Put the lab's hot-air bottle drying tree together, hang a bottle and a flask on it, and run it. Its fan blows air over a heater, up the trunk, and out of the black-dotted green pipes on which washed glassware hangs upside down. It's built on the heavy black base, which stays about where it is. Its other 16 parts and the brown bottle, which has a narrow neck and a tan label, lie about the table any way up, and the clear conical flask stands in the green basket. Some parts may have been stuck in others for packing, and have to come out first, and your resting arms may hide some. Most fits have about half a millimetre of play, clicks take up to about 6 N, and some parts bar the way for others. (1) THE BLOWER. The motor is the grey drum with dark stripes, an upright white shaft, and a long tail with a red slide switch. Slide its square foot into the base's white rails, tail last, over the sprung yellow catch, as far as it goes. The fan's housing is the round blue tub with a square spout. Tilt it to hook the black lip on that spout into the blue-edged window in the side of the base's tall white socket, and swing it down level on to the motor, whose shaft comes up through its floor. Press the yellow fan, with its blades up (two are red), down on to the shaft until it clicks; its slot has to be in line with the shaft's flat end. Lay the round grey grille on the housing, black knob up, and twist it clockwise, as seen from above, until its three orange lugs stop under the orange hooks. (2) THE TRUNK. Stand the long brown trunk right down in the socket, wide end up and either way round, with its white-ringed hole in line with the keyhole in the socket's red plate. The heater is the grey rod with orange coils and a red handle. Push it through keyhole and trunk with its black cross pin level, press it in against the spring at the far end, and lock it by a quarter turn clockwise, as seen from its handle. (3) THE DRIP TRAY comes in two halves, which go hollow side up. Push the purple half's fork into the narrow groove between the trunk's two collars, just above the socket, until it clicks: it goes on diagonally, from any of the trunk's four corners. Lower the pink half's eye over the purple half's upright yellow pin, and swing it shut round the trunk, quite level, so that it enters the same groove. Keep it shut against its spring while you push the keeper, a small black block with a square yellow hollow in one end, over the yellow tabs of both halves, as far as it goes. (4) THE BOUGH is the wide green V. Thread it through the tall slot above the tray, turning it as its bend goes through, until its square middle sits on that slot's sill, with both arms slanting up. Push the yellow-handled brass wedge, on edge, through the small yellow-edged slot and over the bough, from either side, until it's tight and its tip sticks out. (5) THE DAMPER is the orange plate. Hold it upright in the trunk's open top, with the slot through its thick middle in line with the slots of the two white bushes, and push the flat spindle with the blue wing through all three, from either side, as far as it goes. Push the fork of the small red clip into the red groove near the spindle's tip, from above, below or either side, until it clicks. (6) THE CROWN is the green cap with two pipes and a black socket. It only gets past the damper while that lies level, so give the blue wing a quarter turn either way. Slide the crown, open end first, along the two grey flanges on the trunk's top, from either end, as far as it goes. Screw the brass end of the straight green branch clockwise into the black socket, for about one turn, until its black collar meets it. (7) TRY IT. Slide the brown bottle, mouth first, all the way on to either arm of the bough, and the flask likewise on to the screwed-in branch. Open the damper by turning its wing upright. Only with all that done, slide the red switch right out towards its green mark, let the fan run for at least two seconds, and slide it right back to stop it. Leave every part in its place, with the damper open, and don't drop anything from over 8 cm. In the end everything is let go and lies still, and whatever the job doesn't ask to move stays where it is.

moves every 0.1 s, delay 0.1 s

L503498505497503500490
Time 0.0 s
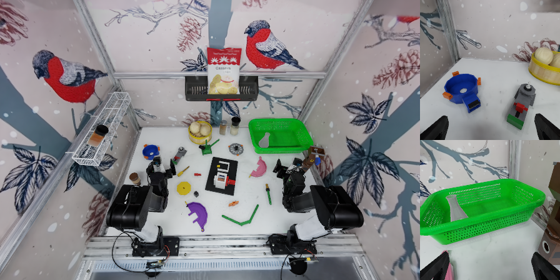C550 R606694379527515595596508472093 L435695381483516597598499518091

L506496510494505501490
L508492515492507501483
L510488517492509501489
L513497521486512502483
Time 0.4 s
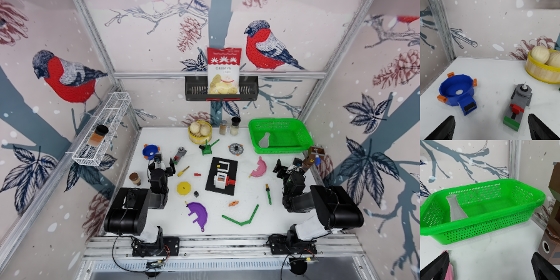C550 R606694379527515595596508472093 L437691386489520597599500511070

L515505525481515503488
L517512528477518504493
L519517528476519504500
L520526526474520504500
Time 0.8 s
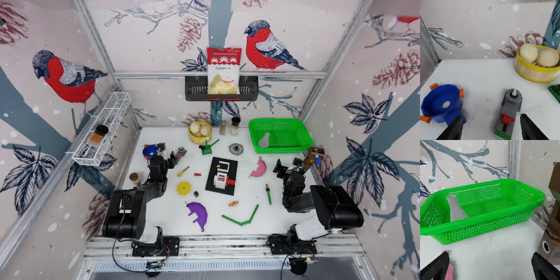C550 R606694379527515595596508472093 L442690397503535594600503495061

L521532523472520504500
L520534522473520503500
L518533520475519503500
L513529511480515502500
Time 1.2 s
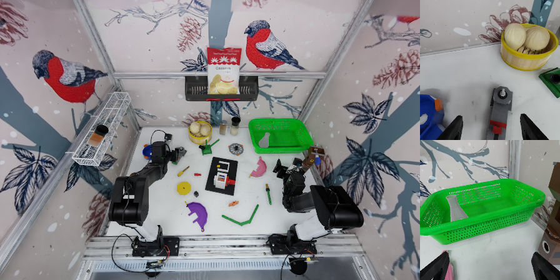C550 R606694379527515595596508472093 L448697407517555581597503477061

L510529504484512502500
L507526501488510501500
L505523505491508501500
L504518506493507501500
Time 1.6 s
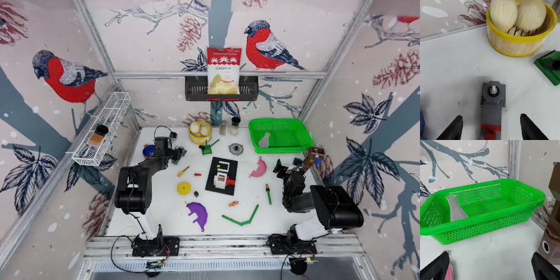C550 R606694379527515595596508472093 L451705408523565572595501468061

L503513506495506500500
L502508506496505500500
L501507506497504500500
L501507506497504500500
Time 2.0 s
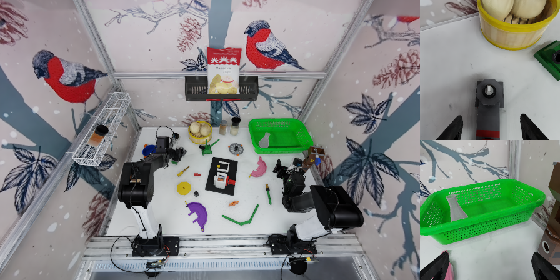C550 R606694379527515595596508472093 L452709409526568568593500465061

L501508505497504500500
L501508505497504500500
L500505504497503500500
L499502503
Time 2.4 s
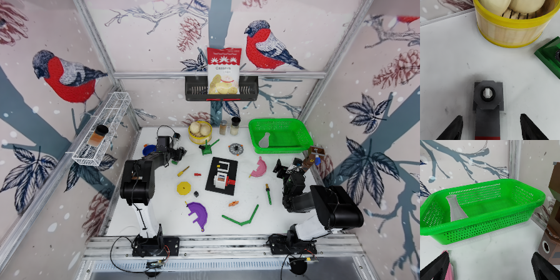C550 R606694379527515595596508472093 L453711410527570566593499462061

L499500502
L499500502
hold
L499500502
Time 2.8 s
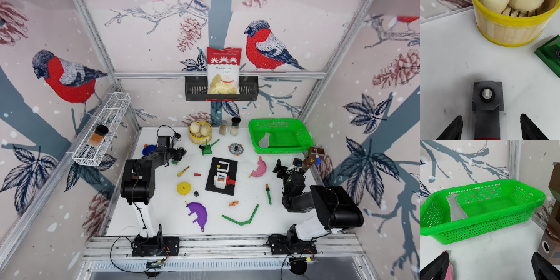C550 R606694379527515595596508472093 L453711411528571565592499462061

L498500501
hold
hold
hold
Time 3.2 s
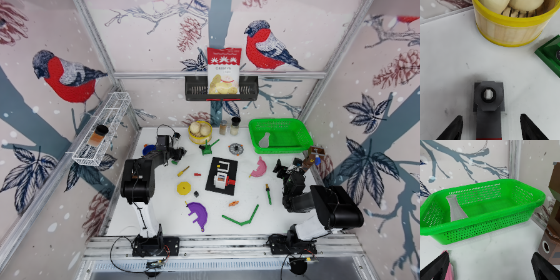C550 R606694379527515595596508472093 L452711411528571565592499461061

hold
hold
L502506507
L504512512501499500500
L504514514
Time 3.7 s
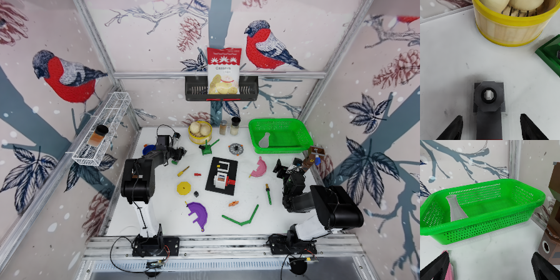C550 R606694379527515595596508472093 L452714412528572564592498461061

L505512513
L504505514503498501500
L504501515504498501500
L505500513504498501500
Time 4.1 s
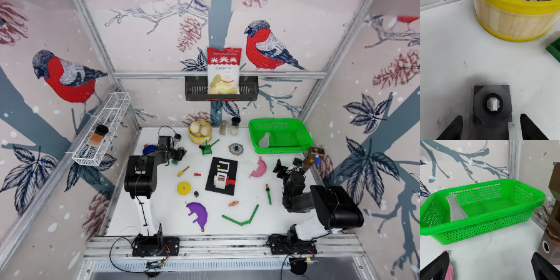C550 R606694379527515595596508472093 L453718415528572564592499461061

L505502511503498500500
L505502510
L505503510
L505502510
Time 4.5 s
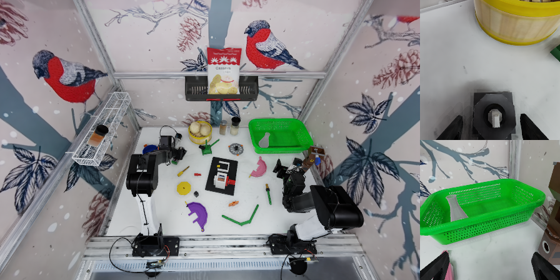C550 R606694379527515595596508472093 L453720417528572564592499461061

L505500508
L504498506
L503497505
L503497505
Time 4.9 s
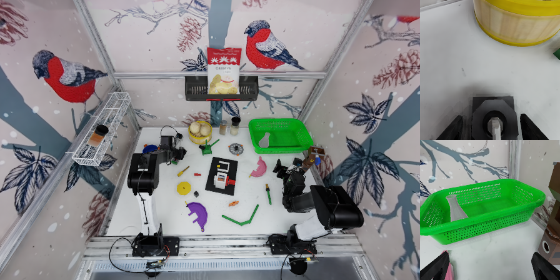C550 R606694379527515595596508472093 L454720418528571564592499461061

L502497504
L501498502
hold
hold
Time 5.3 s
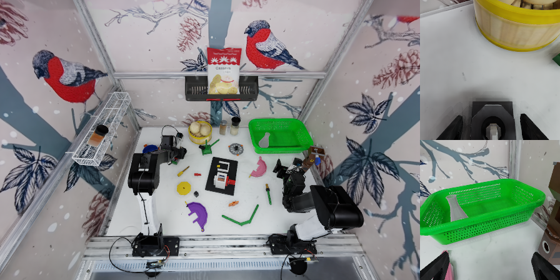C550 R606694379527515595596508472093 L454719419527570566593500463061

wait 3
L502501499
L504501499498501500500
L504501499
L503501499
L501503498498500500460
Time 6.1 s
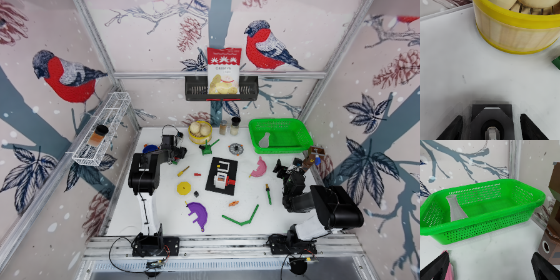C550 R606694379527515595596508472093 L455718420527570566593500462052

L500504497498500500460
L500504497498500500460
L500503497498500500462
L500503497498500500462
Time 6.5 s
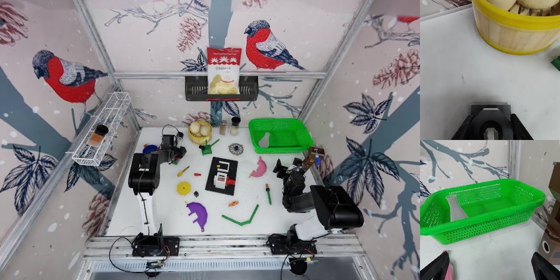C550 R606694379527515595596508472093 L455719420527570566593500462040

L500503497498500500462
L500503497
L500503497
L500503498
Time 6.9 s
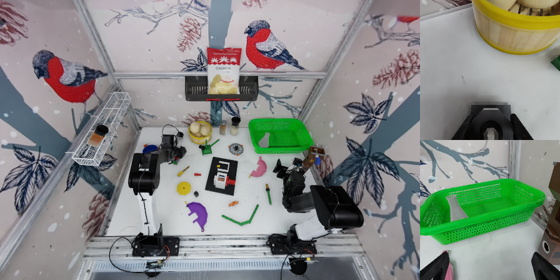C550 R606694379527515595596508472093 L455719419527570566593499462040

L500503498
L500503498
L500503498
L500503498
L500503498
L500503498
L500503498
L500503498
L500503498
L500503498
L500487498
L500472497
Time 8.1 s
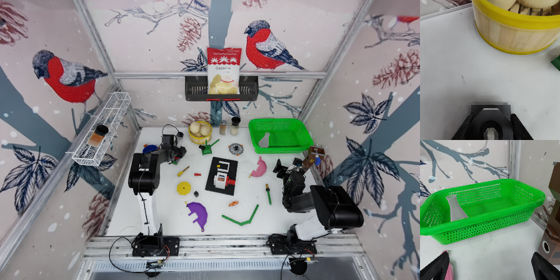C550 R606694379527515595596508472093 L455718419527571565593499462040

L502457496500502500490
L505443495502504500490
L514428495505512500490
L514429503510511499490
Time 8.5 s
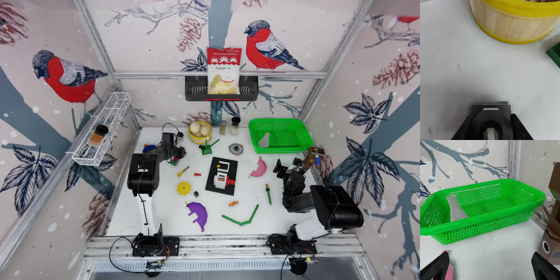C550 R606694379527515595596508472093 L456715413528579554592495461040

L522417506515518498490
L519428508516515498490
L524430505516520498490
L529430502516524497490
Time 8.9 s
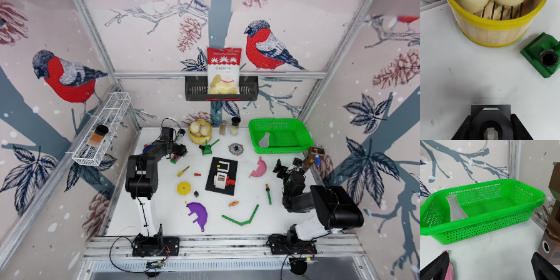C550 R606694379527515595596508472093 L460707411536579549586493449040

L534433499516528497490
L538434497517531496490
L539442494517532496490
L539449492516533495490
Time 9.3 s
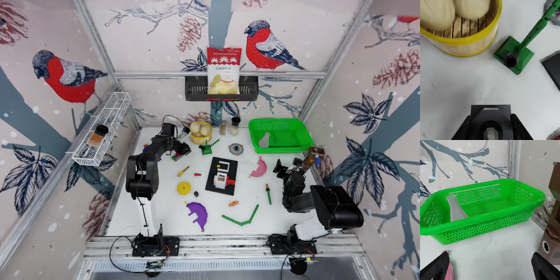C550 R606694379527515595596508472093 L469700408549578539570492429040

L538455492516533495490
L538461492515533494490
L538469492513532494490
L539476490511532494490
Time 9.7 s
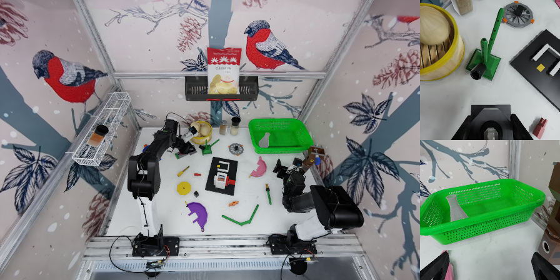C550 R606694379527515595596508472093 L477696404559575529551493414040

L538480488511532494490
L538480487511533493490
L537485487511533493490
L537490487510532492490
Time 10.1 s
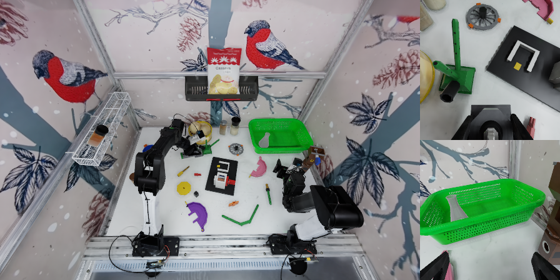C550 R606694379527515595596508472093 L488698399566575508520493402040

L534500487509530492490
L532508487509528492490
L527506491509523491490
L525506494509520491490
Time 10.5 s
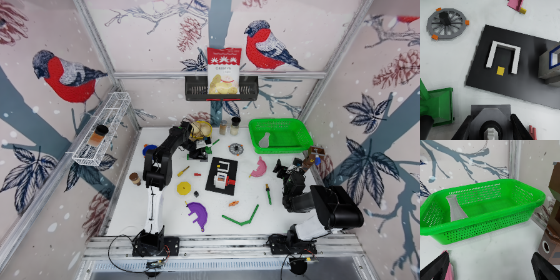C550 R606694379527515595596508472093 L496708393566574491496492400040

L523503499509517490490
L522500502510515490490
L520497502509512490490
L519494503508509490490
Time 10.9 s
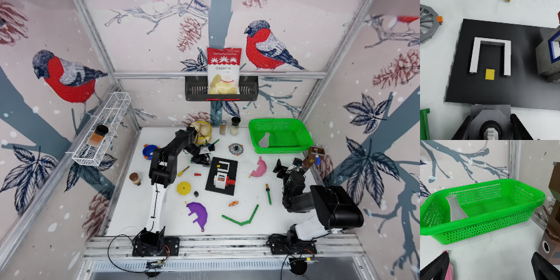C550 R606694379527515595596508472093 L499715391566574484484493402040

L518490505508506490490
L517490506507504491490
L515491507507503492490
L514493506506503492490
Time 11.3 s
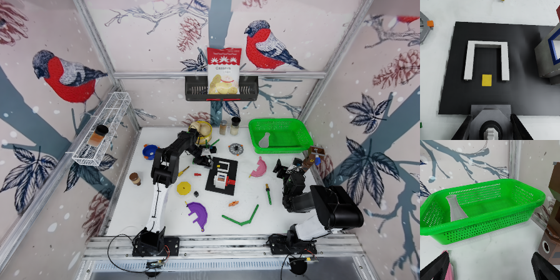C550 R606694379527515595596508472093 L502716391567573483481495402040

L513495505505502493490
L513497505505502493490
L513500504504502494490
L512501503504502494490
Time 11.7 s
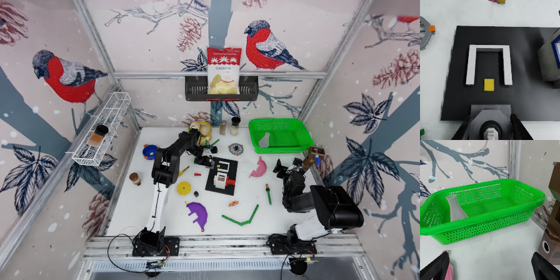C550 R606694379527515595596508472093 L503716392568572484480497402040

L510500502503501495490
L508500502503501495490
L507500502502501497490
L506500502502501497490
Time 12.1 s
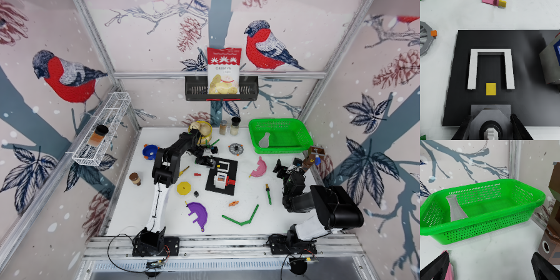C550 R606694379527515595596508472093 L504716392570570484479499402040

L506500502502501497490
L506500501502501497490
L504500501
L503500501
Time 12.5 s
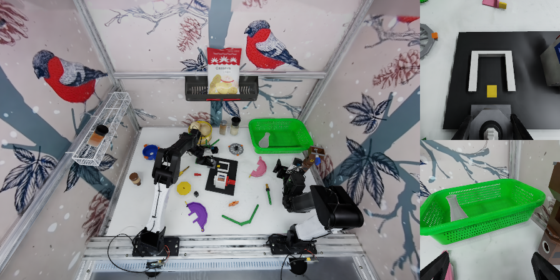C550 R606694379527515595596508472093 L505716392571569485479499402040

L502500501
hold
hold
hold
hold
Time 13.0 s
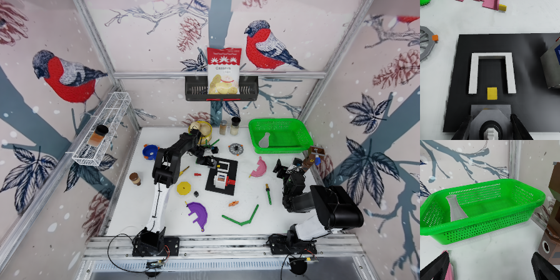C550 R606694379527515595596508472093 L506716392571568485479500402040

hold
L503501499
L506501498501500501490
L509501498
L510502497
L511502496501500503490
L510503496501500504490
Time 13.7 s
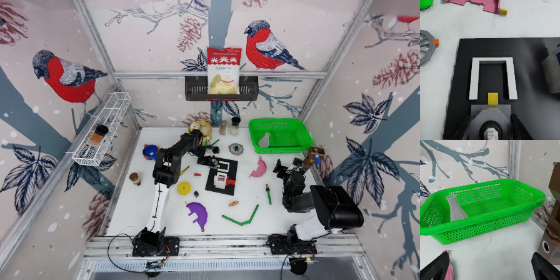C550 R606694379527515595596508472093 L509716392572567485479500402040

L507503496501500504490
L507503496501500504490
L510504495501501504490
L510504495501501504490
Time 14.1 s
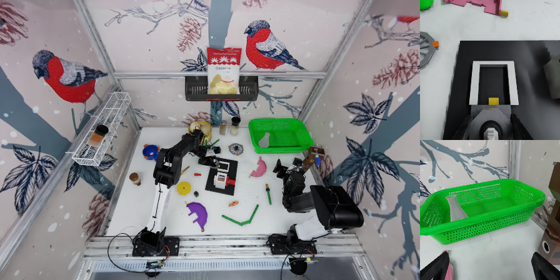C550 R606694379527515595596508472093 L509716392572568485480499402040

L509504495501501504490
L509503495501502503490
L509503495501502503490
L509503495501502503490
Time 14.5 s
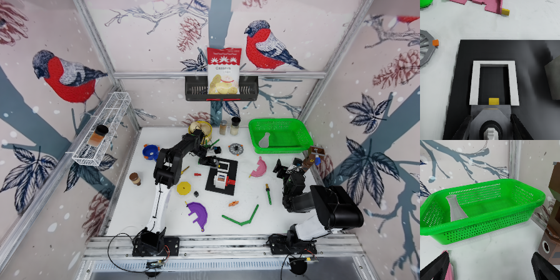C550 R606694379527515595596508472093 L509716392571569486481499402040

L509503495501502502490
L509503495501502502490
L509503495501502502490
L509503495501502502490
L509503495501502502490
L509503495501502502490
L509503495501502502490
L509503495501502502490
L509503495501502502490
L507502496501502502490
L504501498501502503490
L502501499501502503490
L500501499501502503490
L500502498
L501502497
L504503497
L507503496
L506503495
L506503495
L506503495
L506503495
L506503495
L506503495
L506503495
L506503495
L506503495
L506503495
L506503495
L506503495
L506503495
L508503494
L510503494
L510503494
L510503494
L510503494
L510503494
L510503494
L510503494
L510503494
L510503494
L510503494
L510503494
L510503494
L510503494
L510503494
L508502495
L506501497
L504501498
L502500499
L500501498
L499501498
L500502497
L502502495
L504502494
L506503493
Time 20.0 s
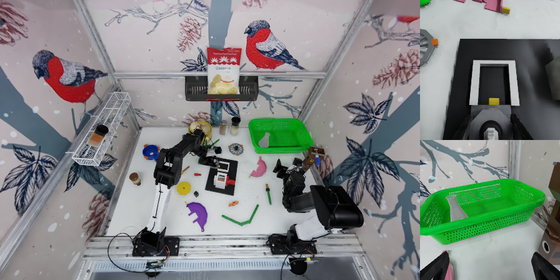C550 R606694379527515595596508472093 L509716392570570486481500402040

L506503493
L506503493
L505503493
L505503493
L506503493
L506503493
L506503493
L505503493
L505503493
L505503493
L505503493
L506503493
L506503493
L508503494
L510503494
L510503494
L510503494
L509502494
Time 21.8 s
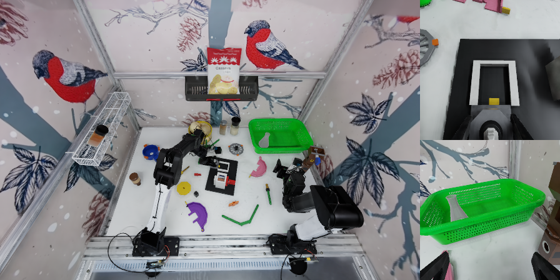C550 R606694379527515595596508472093 L509716392570570486481500402040

L509502494
L509503494
L509502494
L510502494
L509503494
L509503494
L509503494
L509502494
L509502494
L509502494
L507502495
L505501497
L503501498
L500500500
L501501499
L501502498501503501490
L504502497
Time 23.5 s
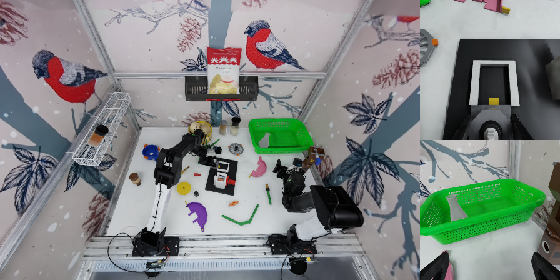C550 R606694379527515595596508472093 L509716392570570486481499402040

L507502497
L507502497
L507502497
L506502496
L506502496
L506502496
L506502496
L506502496
L506502496
L506502496
L506502496
L506502496
L506502496
L506502496
L508502495
L510502494
L510503494
L510502494
L510502494
L509503494
L509503494
L509503494
L510503494
L510503494
L509503494
L509503494
L509502494
L510502494
L510503494
L507502495
L505501497
L503501498
L501500499
L500501499
L499501497
L500502495
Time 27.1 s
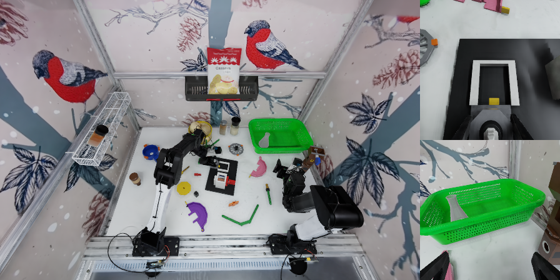C550 R606694379527515595596508472093 L509716392570570485480499402040

L501502494
L504502493
L506502492
L506502492
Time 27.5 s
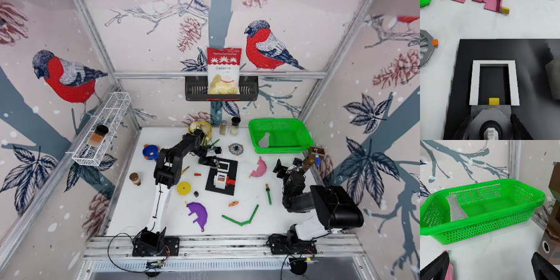C550 R606694379527515595596508472093 L509716392570570486480500402040

L505503492
L505503492
L505503492
L505503492
L505503492
L505503492
L505503492
L505503492
L505503492
L505503492
L505503492
L505503492
L508503493
L510503494
L510502494
L510502494
L510502494
L510502494
L510502494
L510502494
L510502494
L510502494
L510502494
L510502494
L510502494
L510502494
L510502494
L507502495
L504501495
L502501496
L500500497
L497500498
L495499499
L494499498
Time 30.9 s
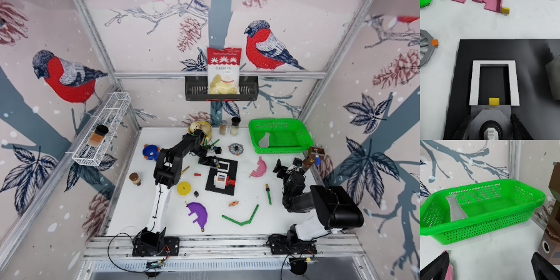C550 R606694379527515595596508472093 L509716392570570486480500402040

L492499497
L495500496
L498500496
L498500496
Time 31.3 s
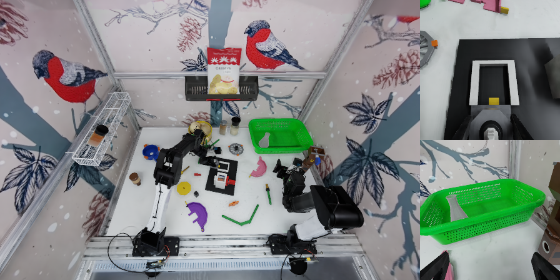C550 R606694379527515595596508472093 L509716392570570486479501402040

L498500496
L498500496
L498500496
L498500496
L498500496
L498500496
L498500496
L498500496
L498500496
L498500496
L498500496
L498500496
L495499497
L492497497
L489496497
L486496498
L487496498498498502490
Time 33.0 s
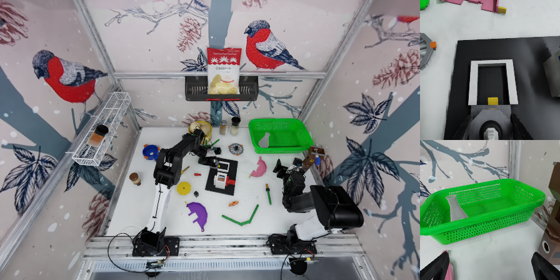C550 R606694379527515595596508472093 L509716391570569485476503403040

L488497499497497503490
L489498499497497503490
L492499499497497503490
L495499499496497503490
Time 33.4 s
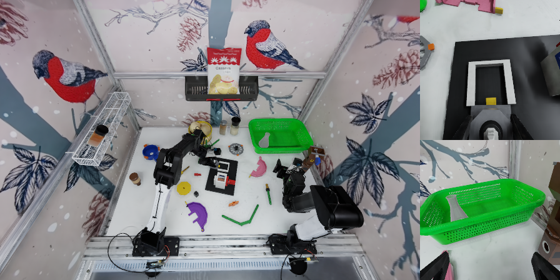C550 R606694379527515595596508472093 L509716391570569484475503403040

L496500498496496503490
L497500499496496503490
L497500500497496503490
L497500500497496503490
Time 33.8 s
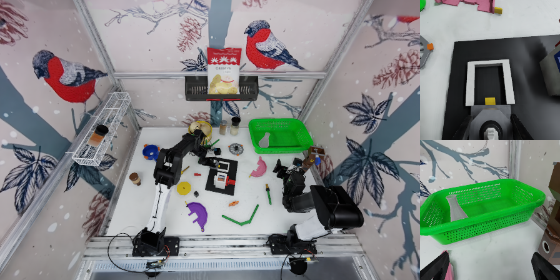C550 R606694379527515595596508472093 L509716390570569484475503403040

L497500500497496503490
L497500500497496503490
L497500500497496502490
L497500500497496502490
L497500500498496502490
L497500500498497502490
L497500500
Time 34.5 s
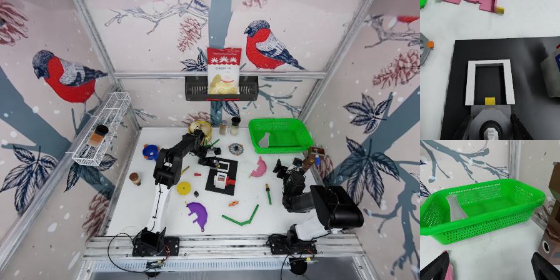C550 R606694379527515595596508472093 L509716390570570484478500402040

L498500501
L498499501
L498499501
L498499501
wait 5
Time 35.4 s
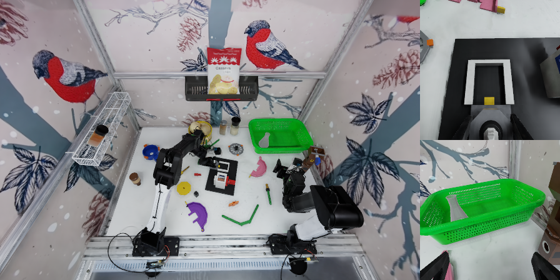C550 R606694379527515595596508472093 L509716390570570484479499402040

hold
hold
L501500502
L503500502
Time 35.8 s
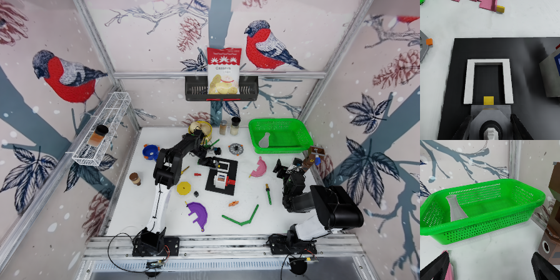C550 R606694379527515595596508472093 L509716390569571484479499402040

L506501502
L509501502
L511502501
L514502501
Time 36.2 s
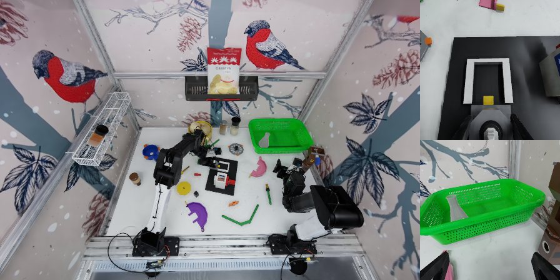C550 R606694379527515595596508472093 L509716390568572484479498402040

L514502501
L514502501
L513502501
L512502501
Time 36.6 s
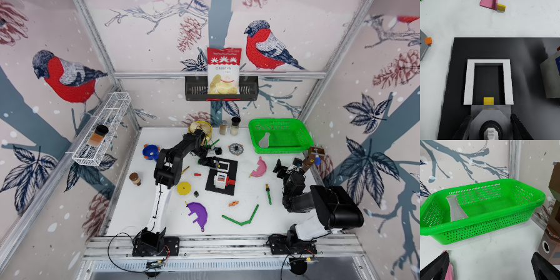C550 R606694379527515595596508472093 L509716390568572484480498402040

L512502501
L512502501
L511502501
L511502501
L509502500
L506502500
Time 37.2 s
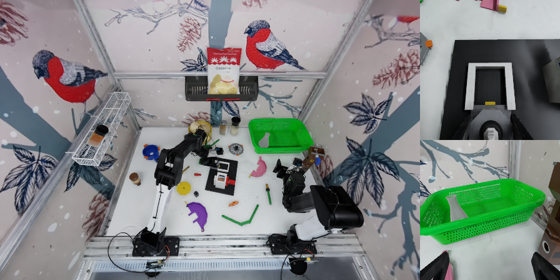C550 R606694379527515595596508472093 L511716390567572485479499402040

L505502500
L505502500
L503502500
hold
